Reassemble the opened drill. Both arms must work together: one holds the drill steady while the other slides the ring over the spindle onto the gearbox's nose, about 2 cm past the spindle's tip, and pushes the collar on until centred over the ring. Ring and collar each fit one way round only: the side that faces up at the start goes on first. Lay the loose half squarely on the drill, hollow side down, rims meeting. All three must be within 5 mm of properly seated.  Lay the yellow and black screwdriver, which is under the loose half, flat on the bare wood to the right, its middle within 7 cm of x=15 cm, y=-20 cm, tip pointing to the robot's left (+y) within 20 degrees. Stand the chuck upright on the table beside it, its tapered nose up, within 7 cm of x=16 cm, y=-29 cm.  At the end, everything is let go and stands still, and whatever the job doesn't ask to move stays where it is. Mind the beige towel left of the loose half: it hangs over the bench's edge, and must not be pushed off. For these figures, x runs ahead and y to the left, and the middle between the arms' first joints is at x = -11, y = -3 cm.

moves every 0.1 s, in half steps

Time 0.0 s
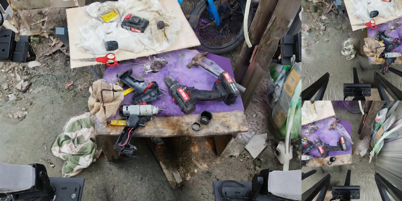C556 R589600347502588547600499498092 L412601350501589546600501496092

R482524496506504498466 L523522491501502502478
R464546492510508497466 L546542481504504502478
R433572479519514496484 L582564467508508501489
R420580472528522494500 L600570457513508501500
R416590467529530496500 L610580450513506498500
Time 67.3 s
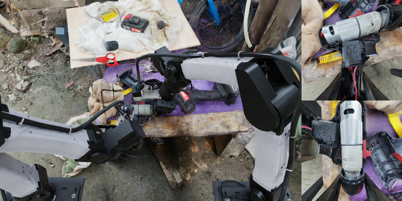C556 R503669352466594498497501600045 L478673331516578560596503471043

R491508501
R491508501
R491508501
R491508501
R493508500
R493508500
R494508499
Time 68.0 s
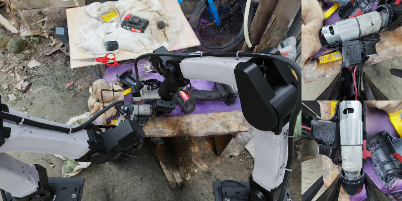C556 R503669352468595498497501600045 L479673330516578560596503471043

R494508499
R494508499
R497510500498500504490
R502512499498500507490
R499512498498500507490
R498514497499500508490
R494512495496500508490
R490510493495498506490
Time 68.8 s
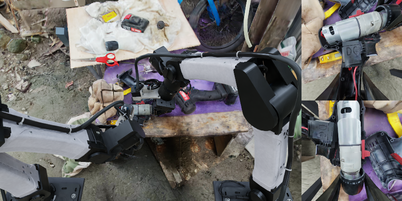C556 R503669353467595499498500600045 L478673331516578560596502471043

R490508493495498504490
R491506491496498498490
R490506493
R490506493
R490506493
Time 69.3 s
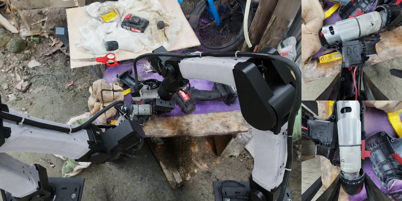C556 R503669353469595499498500600045 L478673331516578560596503471043

R490506493
R490506493
R490506493
R490506493
R491506494
R491506494
R492504493
R492504493
R492504493
R492504493
R492504493
R492504493
R494504495
R494502495
R494502495
R494502495
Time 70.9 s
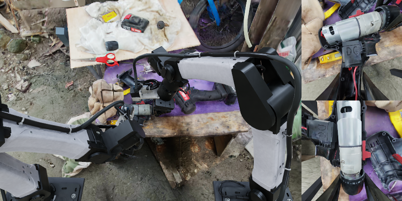C556 R503669353469595499497500600045 L478673331516578560596503471043

R498504494498498507490
R506504495498498507490
R505504494497498510490
R502504493497498510490
R497504492497498510490
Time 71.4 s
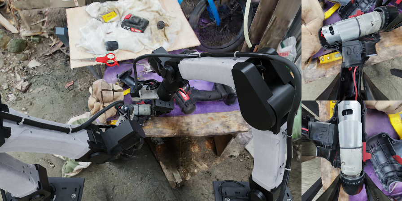C556 R502669353468595499497501600045 L478673331516578560596503471043

R492504493497498510490
R495502494498498504490
R497502492496498498490
R495500494
R495500496
R496500495
R495500496
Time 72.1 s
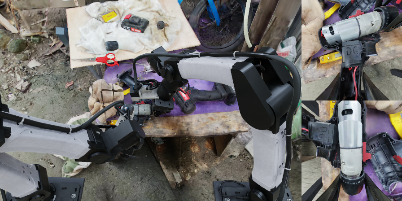C556 R502669353468595498497501600045 L478673331516578560596503471043

R495500496
R495500496
R496500495
R496500495
R496500495
R496500495
R496500495
R496500495
R495500496
R495500496500498500520
R496500495500498500520
R496500495500498503517
R517500510
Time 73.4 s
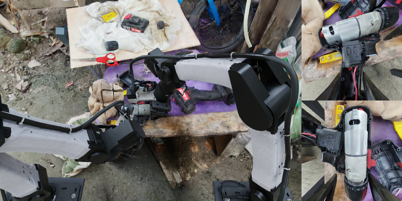C556 R499669351466594496495503600064 L478673331516578560596503471043

R517502510
R519502509
R519502509
R519502509
R518480511504504499500
R519458516507504500500
R522438516507504500500
R523420521508506501500
R523402521510506500500
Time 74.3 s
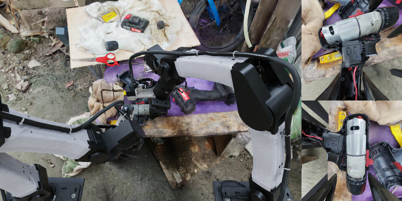C556 R499666350466594494495504600064 L478673331516578560596503471043

R526386523513506501500
R539400551521496495500
R552422571528486487500
R563460600541472482500
R577498627552462477500
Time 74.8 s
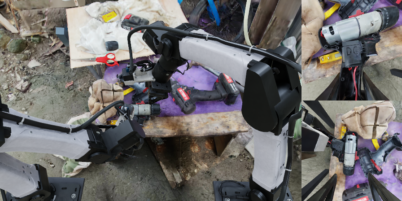C556 R498649357463593499484494599064 L478673331516578560596503471043

R590536630551458468500
R591548624549454462500
R576548591533466464500
R563546563520478466500
R553536543510492470500
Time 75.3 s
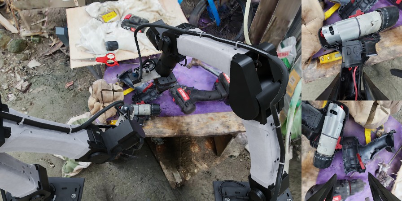C556 R501658371471595508459480589064 L478673331516578560596503471043

R551528532508498474500
R552514527509504479500
R553506526509506481500
R555504524507506482500
R554504523507506482500
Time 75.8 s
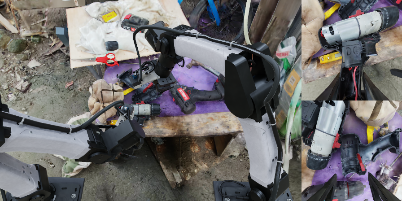C556 R502660372473596507456481588064 L478673331516578560596503471043

R555502524507506482500
R554504523507508482500
R552502524507508482500
R555502524507508482500
R553504526507508482500
R553504526507508482500
R553504526507508482500
R553504526507508482500
R555504524507508482500
R500500500500500500500
R500500500500500500500
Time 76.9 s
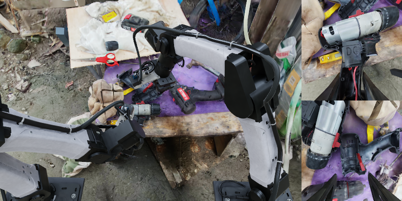C556 R501660372473596507456481588064 L478673331516578560596503471043

R508502501
R518502507501504494500
R520502510502504493500
R523502511502504493500
R523502511502504493500
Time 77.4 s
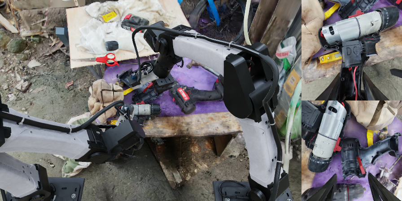C556 R500660371471596506455482588064 L478673331516578560596503471043

R523502511502504493500
R535500514504508492500
R557500518507512490500
R567500518509516489500
R564498513509514489500
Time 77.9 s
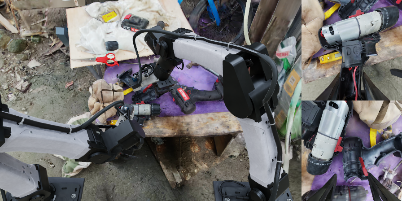C556 R501663370472596505456482588064 L478673331516578560596503471043

R557482518510512490500
R550470521513512491500
R546470519512510493500
R546472519511510492500
R546474519511510492500
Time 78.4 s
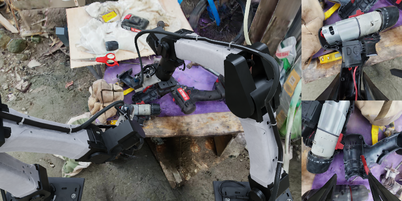C556 R502663370472596505456483588064 L478673331516578560596503471043

R546474519511510492500
R546476519511510492500
R546476519511510492500
R546476519511510492500
R546476519511510492500
R546476519511510492500
R537476517510508493500
R523484511506506495500
R511498502
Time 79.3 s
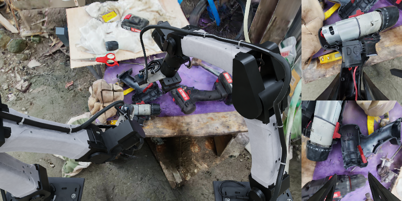C556 R507660373475596511459479589064 L478673331516578560596503471043

R506504498
R506504498
R504502499
R504502499
R504502499
R504502499
R504502499
R503502498
R503502498
hold
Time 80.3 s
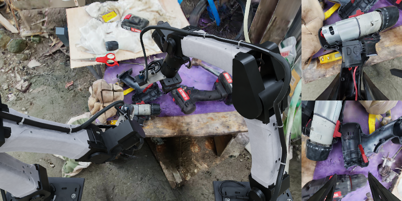C556 R508660373476596511460480589064 L478673331516578560596503471043

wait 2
R499510508500502497500
R497522520502502496500
R493536520
R490552520499504496500
R492570506492502493500
R495584494489502491500
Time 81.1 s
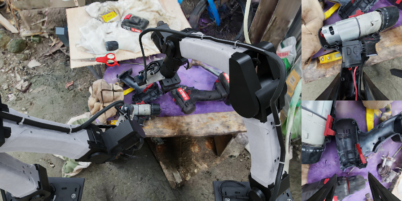C556 R507664375477596514461478590064 L478673331516578560596503471043

R496576488488500494500
R497570482488498494500
R495562484490498493500
R492556486491498494500
R493550488491498494500
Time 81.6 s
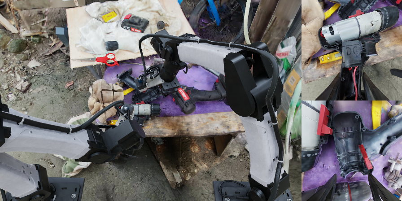C556 R508668375478597513462480590064 L478673331516578560596503471043

R496546488491498494500
R494530495493496498500
R492516499496496501500
R492516499496496501500
R488518497496496501500
R486518495496496501500
R488518497496496501500
R488518497496496501500
R486518495496496501500
R488518497496496501500
R488518497496496501500
R488518497496496501500
R488518497496496501500
R488518497496496501500
R488516497496496501500
R490514497
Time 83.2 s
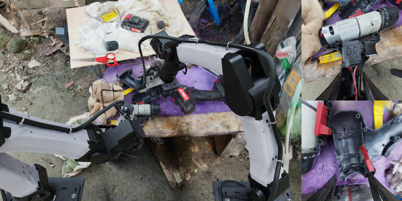C556 R507670375478597511462481591064 L478673331516578560596503471043

R493508498
R494504499
R494504499
R494504499
R496504501
R496502501
